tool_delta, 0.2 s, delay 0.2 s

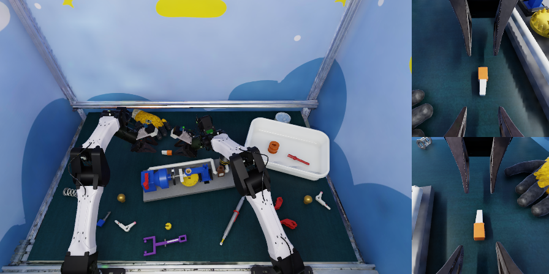R -129 844 624, -87 50 5, 6 1 100, 37. L -231 836 629, 76 65 -2, -4 1 -100, 37. Camera 883, 0 77 64, 100 0 0

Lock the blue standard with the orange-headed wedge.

R490499526499500496501 L500500500500500500499
